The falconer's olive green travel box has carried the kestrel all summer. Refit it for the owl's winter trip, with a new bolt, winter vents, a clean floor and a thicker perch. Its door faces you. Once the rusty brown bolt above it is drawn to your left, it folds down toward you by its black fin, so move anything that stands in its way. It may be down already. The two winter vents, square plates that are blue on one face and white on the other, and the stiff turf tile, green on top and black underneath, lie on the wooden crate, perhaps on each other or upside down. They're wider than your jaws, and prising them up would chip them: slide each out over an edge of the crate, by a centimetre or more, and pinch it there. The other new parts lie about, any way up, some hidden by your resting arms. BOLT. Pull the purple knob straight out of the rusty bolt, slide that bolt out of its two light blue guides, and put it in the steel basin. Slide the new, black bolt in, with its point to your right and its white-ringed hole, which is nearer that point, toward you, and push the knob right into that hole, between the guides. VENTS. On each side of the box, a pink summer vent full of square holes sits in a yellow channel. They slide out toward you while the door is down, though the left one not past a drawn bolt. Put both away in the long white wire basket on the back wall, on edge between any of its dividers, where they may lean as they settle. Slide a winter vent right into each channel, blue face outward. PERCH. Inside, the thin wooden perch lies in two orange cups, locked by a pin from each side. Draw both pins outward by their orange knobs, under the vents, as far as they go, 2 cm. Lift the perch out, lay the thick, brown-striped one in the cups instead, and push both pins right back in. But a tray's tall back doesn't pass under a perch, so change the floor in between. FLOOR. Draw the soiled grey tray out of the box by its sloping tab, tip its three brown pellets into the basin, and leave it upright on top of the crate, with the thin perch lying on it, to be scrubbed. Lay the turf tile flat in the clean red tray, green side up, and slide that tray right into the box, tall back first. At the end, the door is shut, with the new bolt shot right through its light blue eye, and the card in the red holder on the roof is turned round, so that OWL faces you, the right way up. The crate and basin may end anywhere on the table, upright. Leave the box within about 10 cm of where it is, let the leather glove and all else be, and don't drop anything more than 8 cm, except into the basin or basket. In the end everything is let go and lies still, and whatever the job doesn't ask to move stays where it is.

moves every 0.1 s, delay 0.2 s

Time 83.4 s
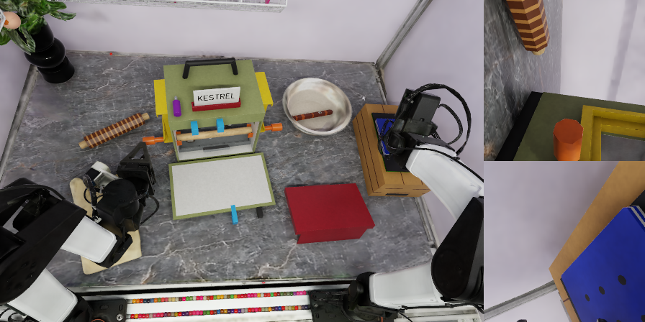C564 R623648351567554551457584468040 L454664335503517598499402517041

R496507500
R497504499
R497502499
R497501499
R498501499
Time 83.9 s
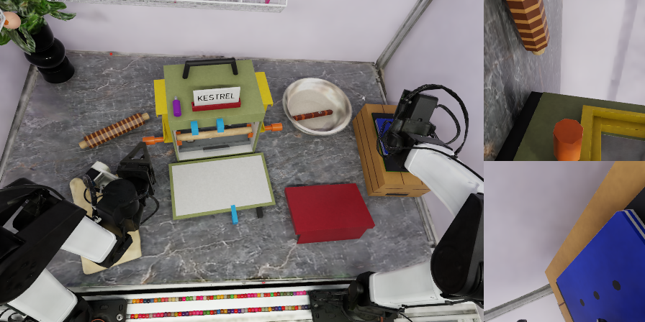C564 R623650351567554550457584467040 L454664335503517598499402517041

hold
hold
hold
hold
hold
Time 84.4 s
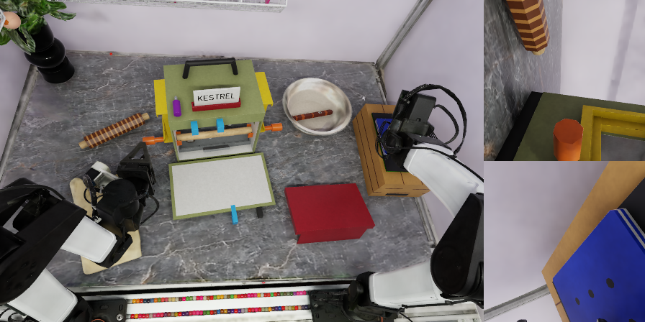C564 R623650350567555550457583466040 L454664335503517598499402517041

R499500504
R498500507
R498501508
R499501508
R501499507
R502497507503500499500
R502498507503500499500
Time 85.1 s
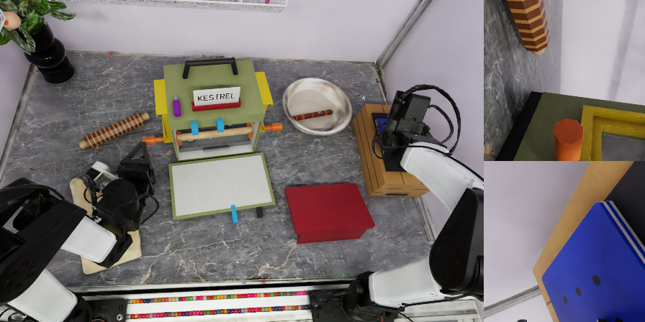C564 R622653351567557549456582464040 L454664335503518598499402518041

R501499506503500499500
R501501505
R501503504
R501505503
R501505502
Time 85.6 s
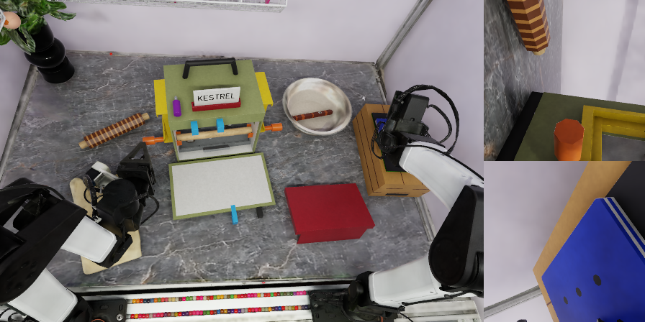C564 R622653352567556549457583465040 L454664335503518598499402518041

R500505501
R500505501
R500505500
R500505500
R500505500
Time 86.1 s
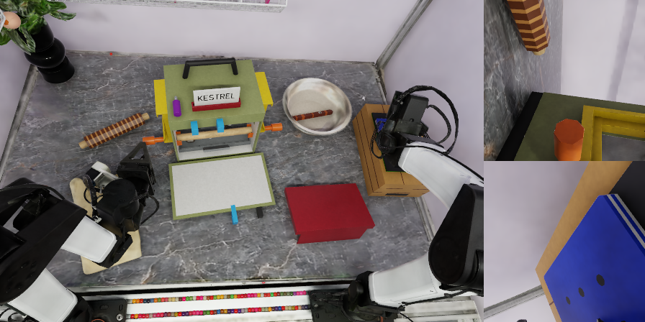C564 R622653353567554550457584467040 L454664335503518598499402518041

R500505500
R500500500500500500500
hold
hold
hold
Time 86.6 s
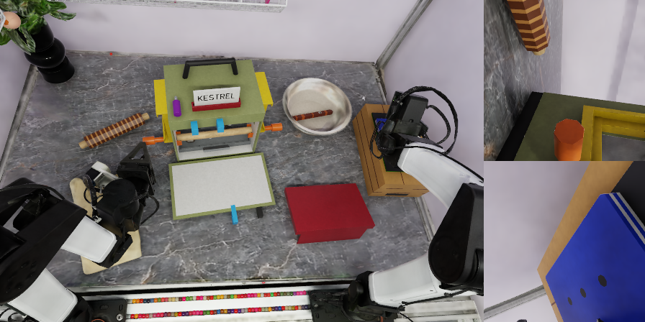C564 R622653353568553550457585468040 L454664335503518598499402518041

R498501501
R496503502500499500500
R491503504500497500500
R486503506500496500500
R483503507499495501500
R482503507499494501500
R488503505499496501500
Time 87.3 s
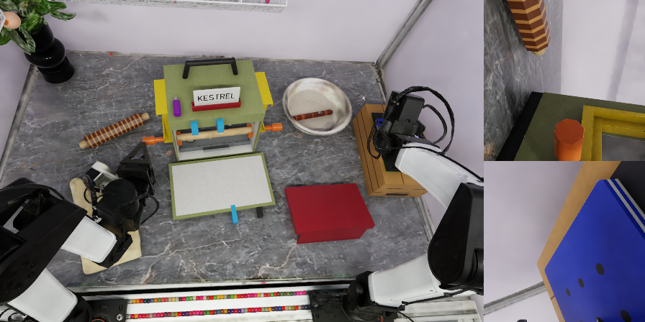C564 R620653354567553552459585468040 L454664335503518598499402518041

R488503505499496501500
R489503505499496501500
R487503505499496501500
R490503504499496502500
R490503504499496502500
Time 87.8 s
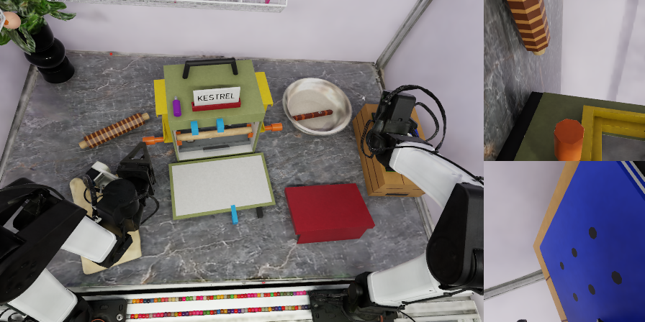C564 R616653355566552554460585466040 L454664335503518598499402518041

R490503504499496502500
R488503505499496502500
R488503506499496502500
R491503504499496502500
R494503503499497502500
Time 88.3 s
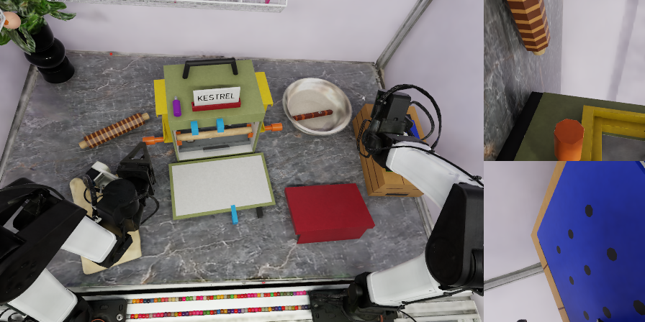C564 R613653356565552556461585465040 L454664335503518598499402518041

R495503503499497502500
R495503503499497502500
R495503503499497502500
R495503503499497502500
R495502503499498502500
R496502502
R496502502
R498502500
R499502499
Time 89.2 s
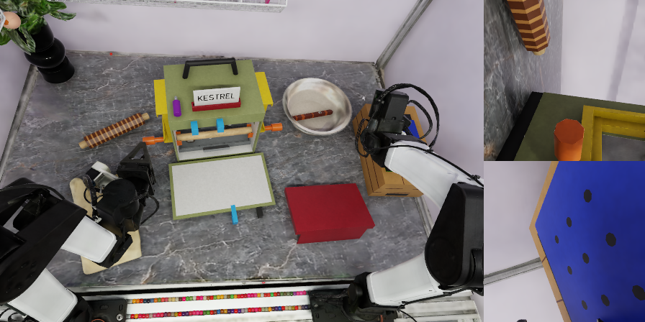C564 R612653357563552557461585465040 L454664335503518598499402518041

R500502499
R500502499
R500502499
R500502499
R500502499
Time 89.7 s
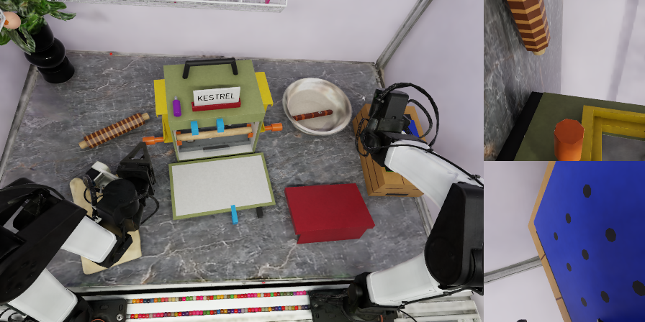C564 R611653357563553557461585464040 L454664335503518598499402518041

R500502499
R500502499
R500502499
hold
R500502499
hold
R500502499
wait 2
R507497497499501500500
R513492495500503500500
R526493492500506499500
R537493490501509499500
R547493487501512499500
R552493485501514498500
R549493486502513498500
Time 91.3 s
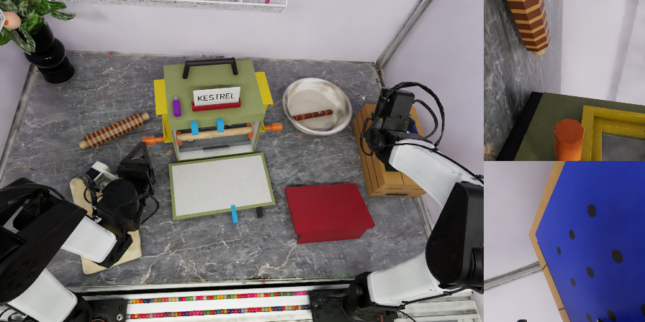C564 R616653357563554555458584465040 L454664335503518598499402518041

R544493487502512497500
R537493489502510497500
R532494491501509497500
R529494491501508497500
R527495491501508497500
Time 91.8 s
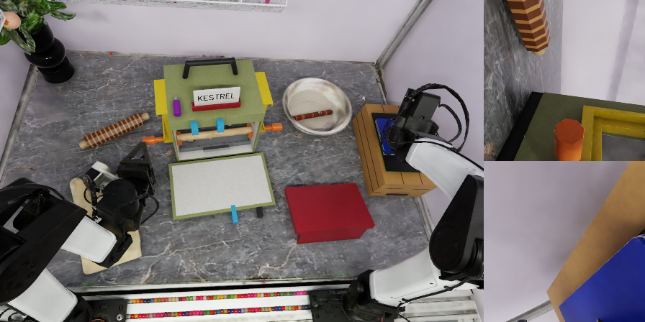C564 R630653354570554547454584471040 L454664335503518598499402518041

R524495491501507497500
R523495491500507497500
R521496491500506498500
R518498492499506498500
R515499492499505498500
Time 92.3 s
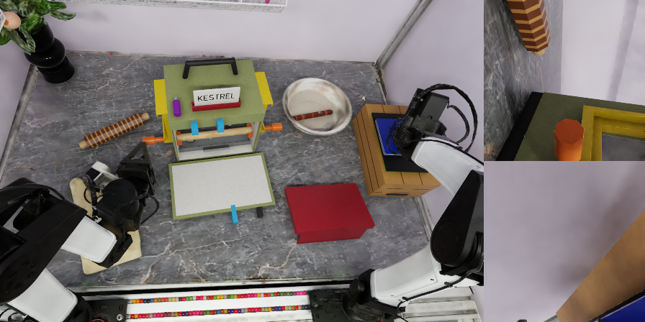C564 R635653353572554544453584474040 L454664335503518598499402518041

R512501493498504498500
R511503493498504498500
R511503493498504498500
R511503492498504498500
R510503492498503499500
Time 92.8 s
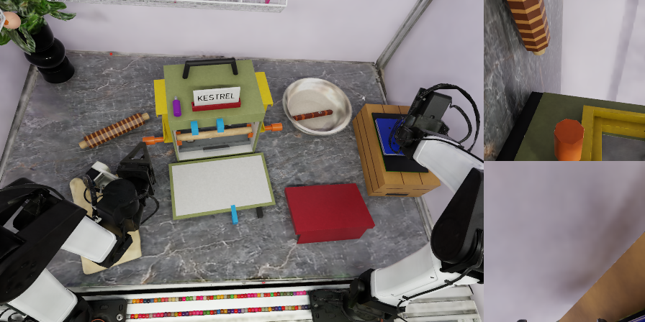C564 R637653353573553543453585475040 L454664335503518598499402518041

R510503492498503499500
R510503492498503499500
R510503492498503499500
R508503492498503499500
R505502494498502499500
R503501495
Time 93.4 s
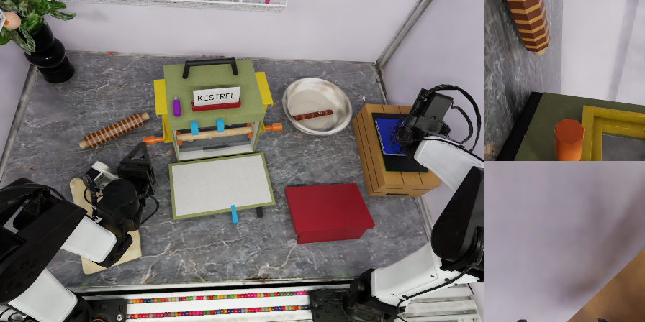C564 R638654352574553542453585476040 L454664335503518598499402518041

R502500496
R502500496
R501500497
R501500498
hold
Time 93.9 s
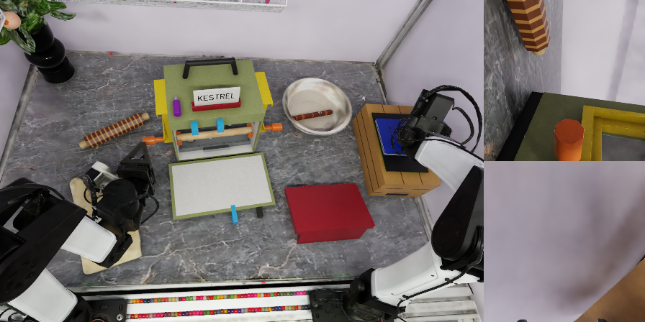C564 R639654352574553541452585476040 L454664335503518598499402518041

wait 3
R495500502500499500500
R491500505500497500500
R489500507500497500500
R487500507500496500500
R488500507500496500500
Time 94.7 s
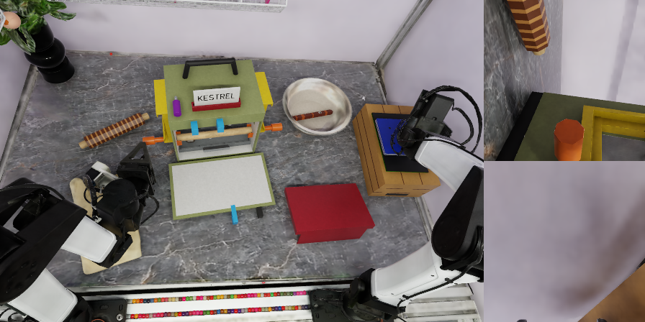C564 R640654351575553539453585475040 L454664335503518598499402518041

R486500509501496501500
R485500511501495501500
R484500511501495502500
R483500512502494502500
R482500513502493502500
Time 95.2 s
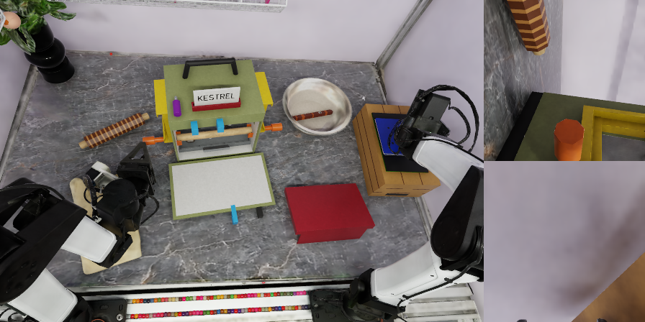C564 R639654351576552539455585474040 L454664335503518598499402518041

R483500513502493503500
R484500513502494503500
R486500512502494503500
R486500512503494503500
R487500512503494503500
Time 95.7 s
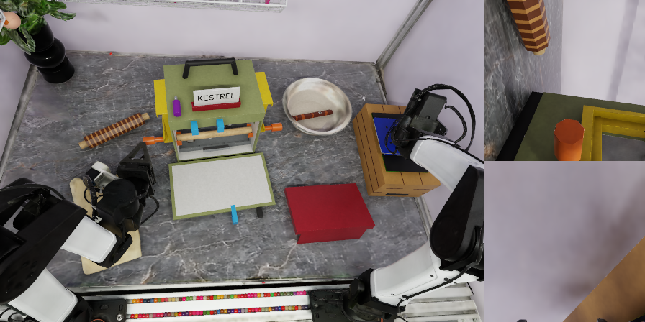C564 R637654352576552539456585473040 L454664335503518598499402518041

R487500512503494503500
R488500511502495503500
R489500510502495503500
R489500509502495503500
R490500510503495503500
R486500511502494503500
R482500513502493503500
R479500515502492503500
R477501515502492503500
R478501515502492503500
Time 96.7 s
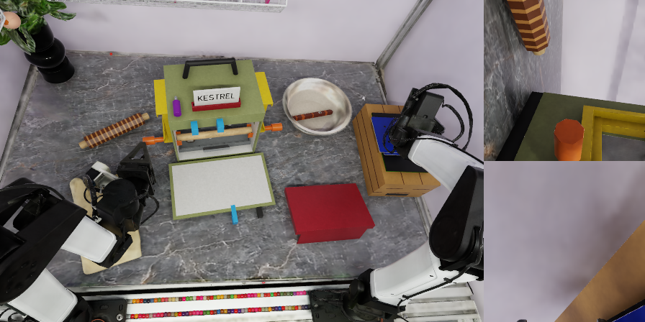C564 R636654352576552540456586472040 L454664335503518598499402518041

R480501514502493503500
R482501512502493503500
R482501512502493503500
R482502512501493503500
R481502512501493503500
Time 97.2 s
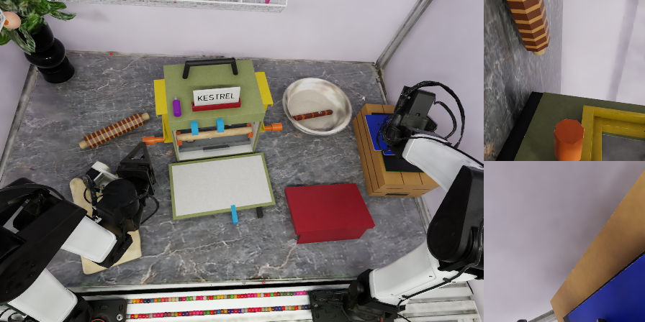C564 R631654355574551544458586471040 L454664335503518598499402518041

R484502510501494503500
R487502509501494504500
R489502508501495504500
R489502508502495504500
R489501508502495503500
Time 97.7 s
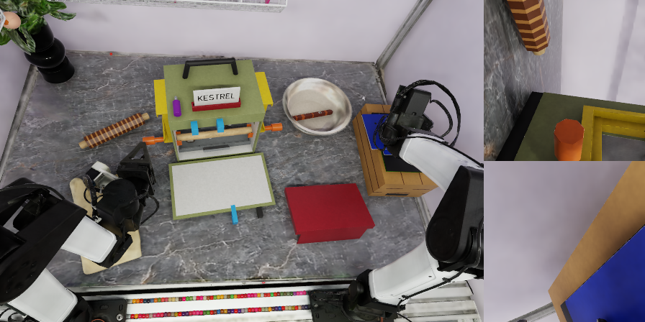C564 R628653356573551545458586470040 L454664335503518598499402518041

R489501508502495503500
R490502508502495503500
R490502507501495503500
R490502507501496503500
R492498503499495504500
R494494499498494504500
R482481500502496497500
R471469500507498489500
R461466499509500485500
R460464497512502483500
R479464498513505486500
R483463495516507486500
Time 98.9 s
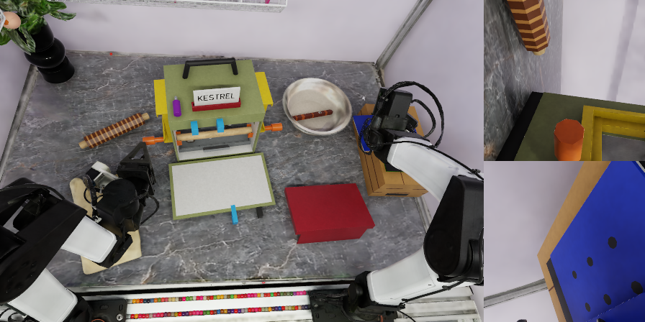C564 R616653356571549550466587464040 L454664335503518598499402518041

R480462494518507485500
R485463496518506488500
R480464495520506488500
R479463495523507488500
R487464495522508490500
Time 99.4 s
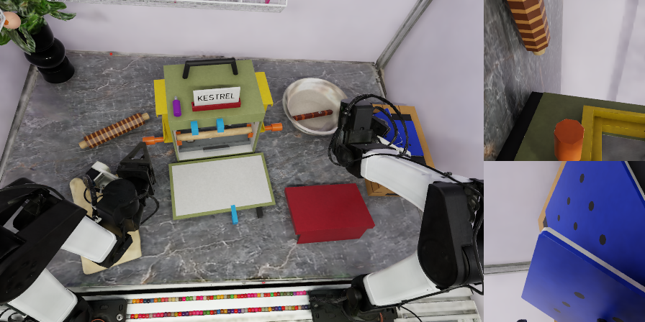C564 R602654353575538554480591464040 L454664335503518598499402518041

R483473497522507491500
R486481498522508492500
R484490496521507492500
R489484497520506495500
R495480499521507497500
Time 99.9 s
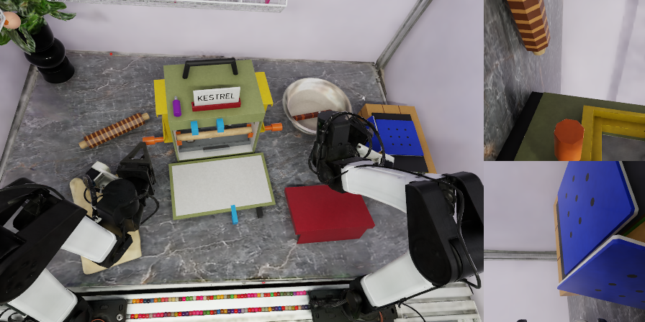C564 R593655350578524558492596471040 L454664335503518598499402518041

R499478501522507499500
R497485501520506500500
R497487500518506500500
R498484501518506501500
R499482501518506501500
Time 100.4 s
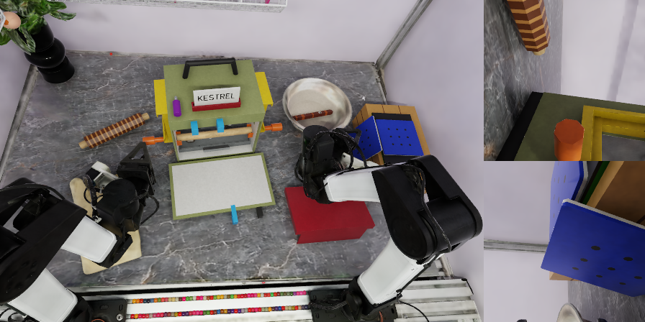C564 R588660350578516560498597477040 L454664335503518598499402518041

R499483500517505501500
R500484499516505501500
R499484499515505502500
R500483500515505502500
R502481500514506503500
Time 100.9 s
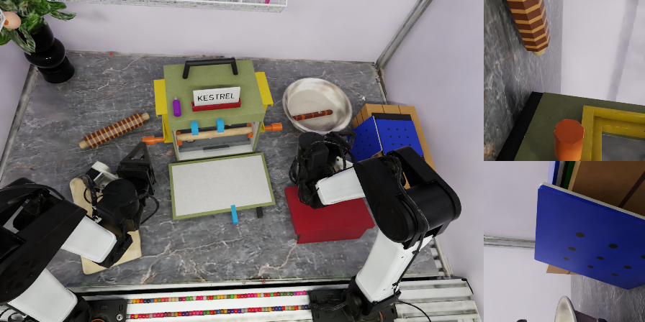C564 R586663350578511561500598482040 L454664335503518598499402518041

R503481500513506503500
R504480500513506503500
R503480500513505503500
R503480500513505503500
R503481500512505503500
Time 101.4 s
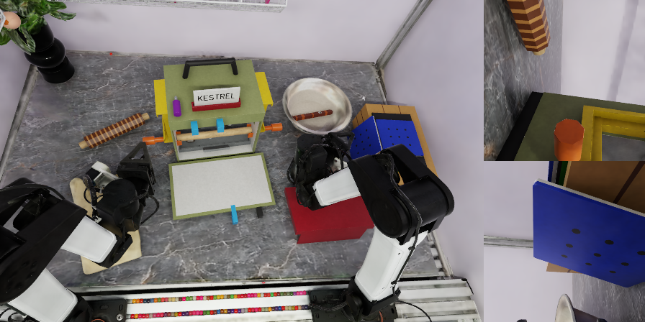C564 R586663350579510561501599484040 L454664335503518598499402518041

R503483500511504503500
R502485502509503502500
R501488502507502502500
R500492502505501502500
R500496501
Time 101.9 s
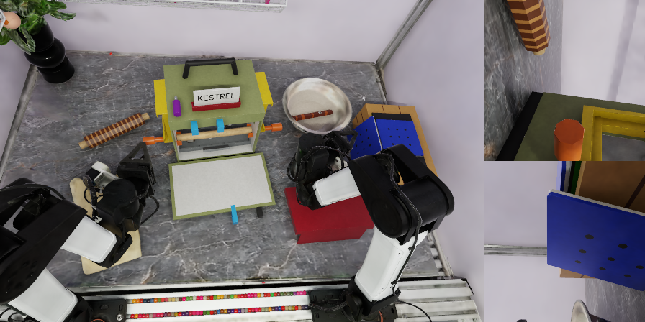C564 R586660349581507559499600490040 L454664335503518598499402518041

R500498501
R500498501
R500498501
hold
hold
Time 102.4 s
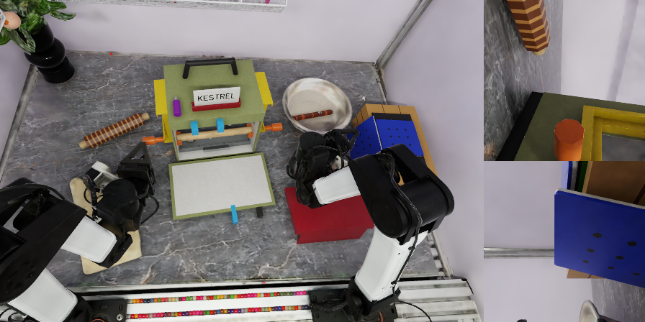C564 R586659350581505558498600494040 L454664335503518598499402518041

hold
hold
hold
hold
hold
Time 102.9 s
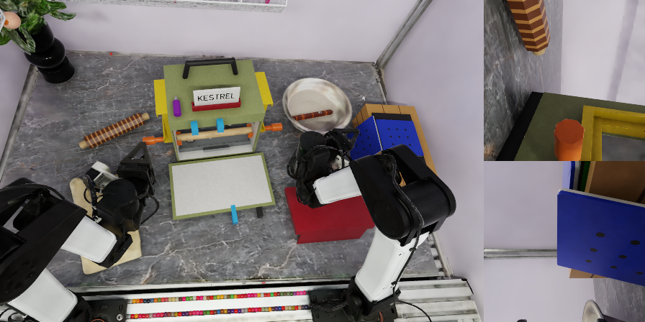C564 R586658350581505558497600495040 L454664335503518598499402518041

hold
R497489500497499498490
R494478500494498497490
R497477499488496495494
R499484499482493492500
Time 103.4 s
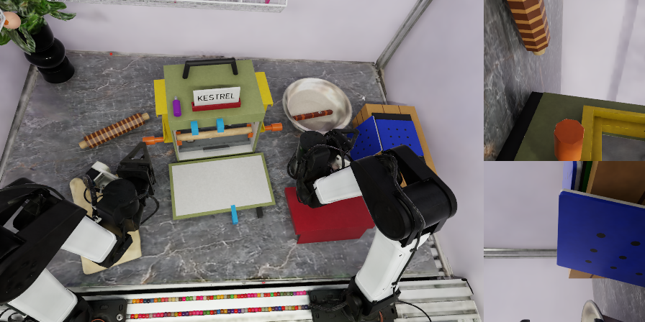C564 R586657350581506558497600494034 L454664335503518598499402518041

R501497499475491489500
R502506498471489487500
R503509496470488487500
R505508496470488487500
R505507496471487487500
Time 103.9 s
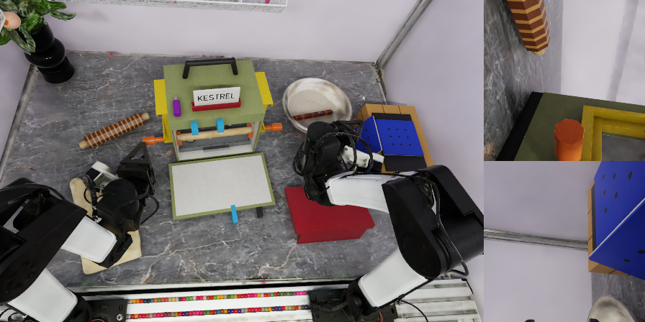C564 R586648350576509564506598479031 L454664335503518598499402518041

R505508496471486487500
R505510495471485487500
R505510495471485487500
R504510495471484487500
R504510494472484487500
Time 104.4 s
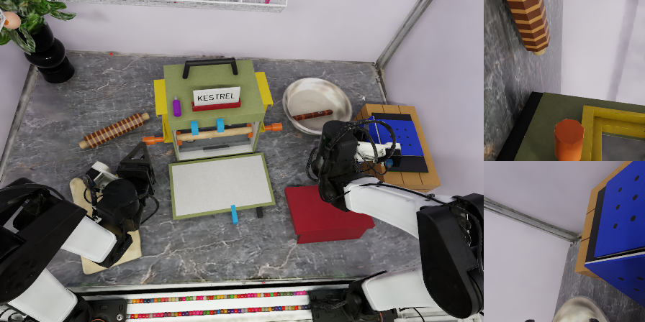C564 R588646348569517570521588457031 L454664335503518598499402518041

R505512494472483487500
R505513493472483488500
R505513493473482488500
R504512494474481488500
R504510495476479489500
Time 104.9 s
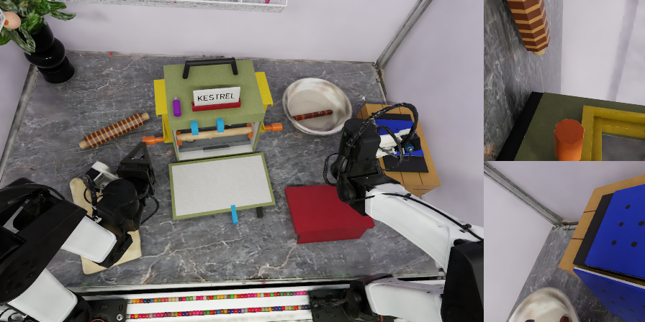C564 R592645346559530575543567440031 L454664335503518598499402518041

R503509496476479489500
R503507496478478490500
R501505498479477491500
R502503498481475491500
R501502499483474491500
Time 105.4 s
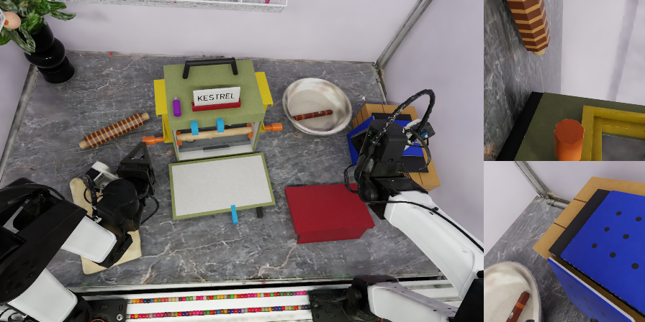C564 R596647342547544576563544436031 L454664335503518598499402518041

R500502499484473492500
R499502499485473492500
R498502500487472493500
R498502500489471493500
R498502500491470493500
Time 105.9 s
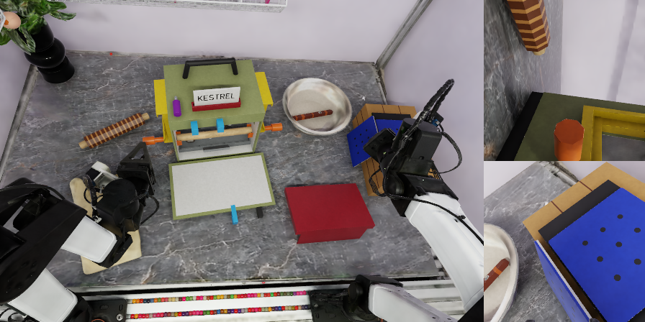C564 R600648339533556576580526446031 L454664335503518598499402518041

R497501501493469494500
R494501503496468494500
R492502505498468494500
R491505507499470495500
R491506509501472495500
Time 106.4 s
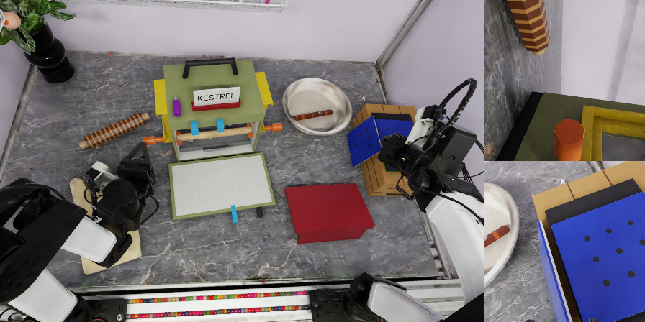C564 R604648337515563576594515469031 L454664335503518598499402518041

R493506511503478495500
R496506511505482496500
R498507511504488497500
R500508509503493498500
R500510508502496499500
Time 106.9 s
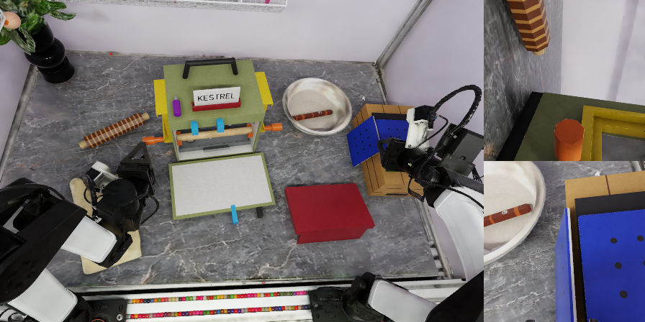C564 R603651337496564577599510496031 L454664335503518598499402518041

R500509506502497500500
R499511505501497500500
R497514504
R497515504
R497515504
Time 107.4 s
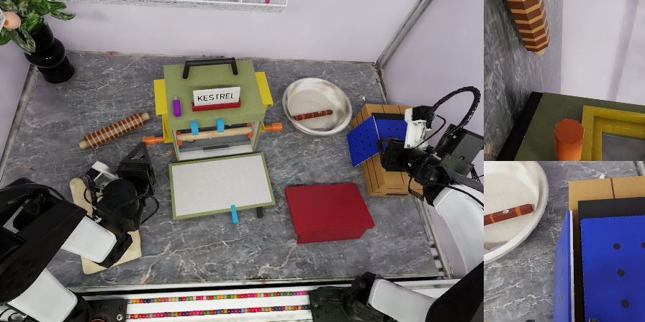C564 R603652338495564577600509499031 L454664335503518598499402518041

R498511505
R499508505
R499506505
R499507504
R499507504
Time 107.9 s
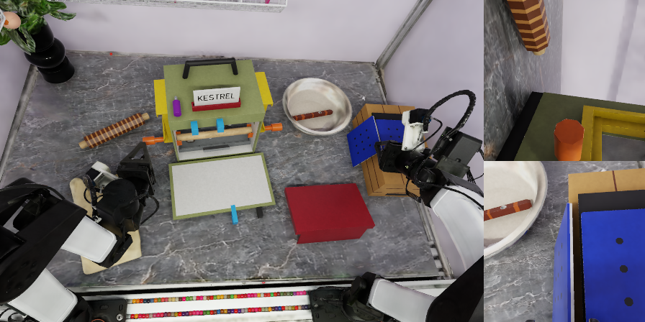C564 R603655338495564577600509499031 L454664335503518598499402518041

R499507504
R498506503
R498503502
R499500502
R499499502
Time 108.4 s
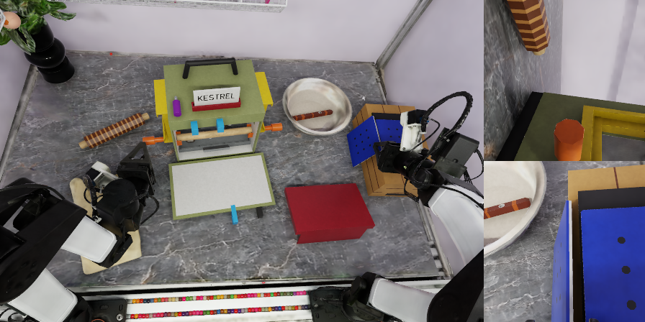C564 R603657339494564577600509500031 L454664335503518598499402518041

hold
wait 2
R499502500
R499504500
R499505500
R499506500500500501500
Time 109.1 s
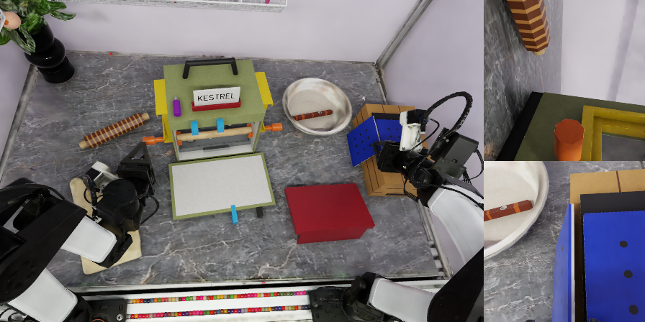C564 R603657340493563578600509501031 L454664335503518598499402518041

R499506500
R499505500
R497503500501500501487
R495502500501500501487
R493502500501500501493
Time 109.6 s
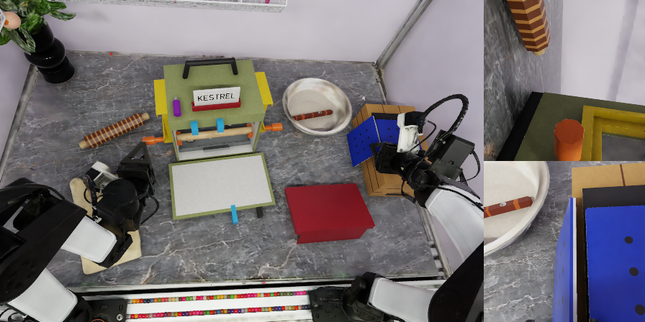C564 R603659340493563577600509502028 L454664335503518598499402518041

R493501500
R494500500
R495499500
R498498500
R501497499501503500500
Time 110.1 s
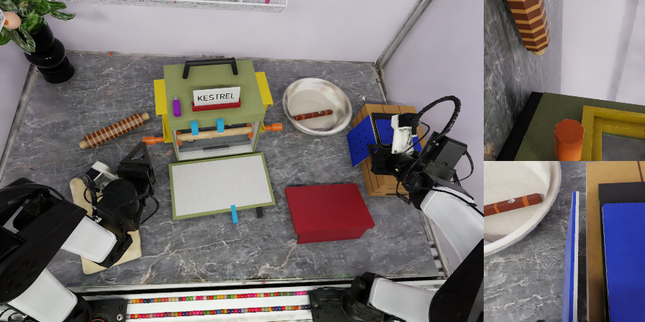C564 R599660340490563577599510504019 L454664335503518598499402518041

R504496499501504499500
R504496499501504499500
R504496499501503499500
R504495499501503499500
R503496499
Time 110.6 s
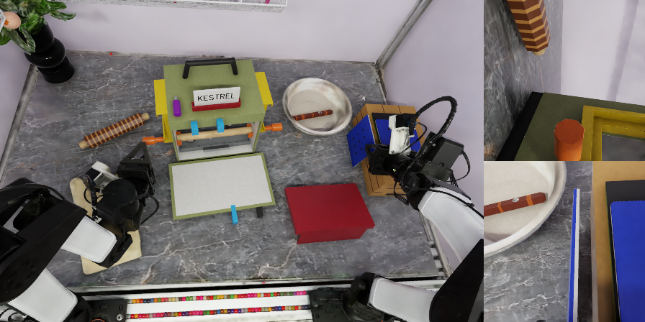C564 R598661340490562577599511504019 L454664335503518598499402518041

R502496499
R501498500
R501500500
hold
hold
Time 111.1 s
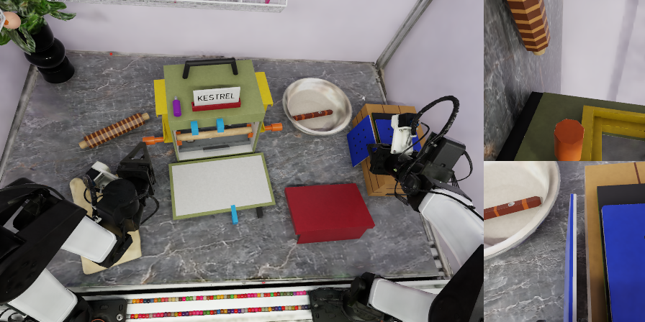C564 R599659339493562578600510502019 L454664335503518598499402518041

R500502500
R500504501
R499506500
R499509500
R499511499
R499511499
R499509500
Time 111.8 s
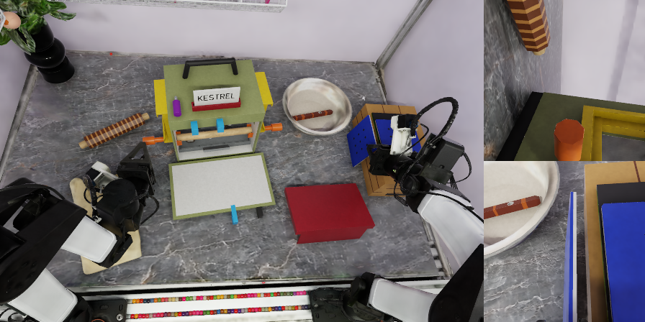C564 R599660339493561579600509502019 L454664335503518598499402518041

R499507501
R500506501
R500506501
R500506500
R500506500
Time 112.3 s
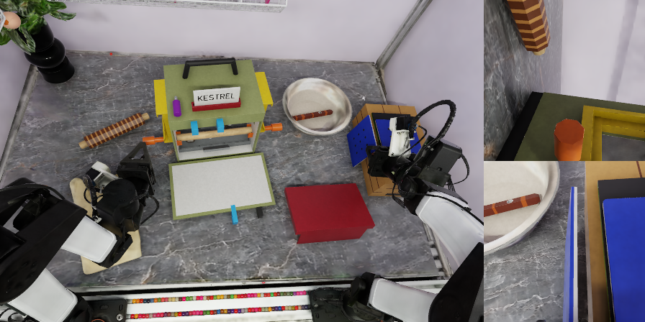C564 R599661339493561579600509502019 L454664335503518598499402518041

R499505500
R499503500
hold
hold
hold
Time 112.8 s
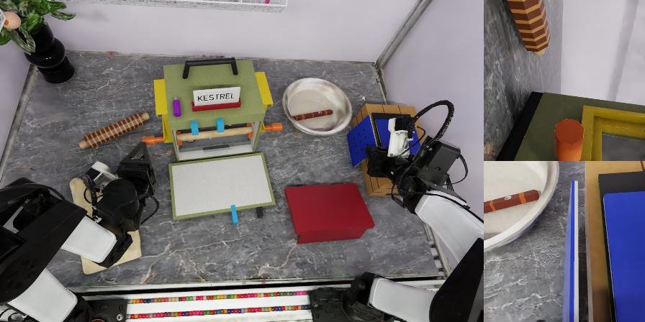C564 R599662339493562578600510502019 L454664335503518598499402518041

R500501500500500500482
R500501500500500500482
R500501500500500500495
hold
hold
hold
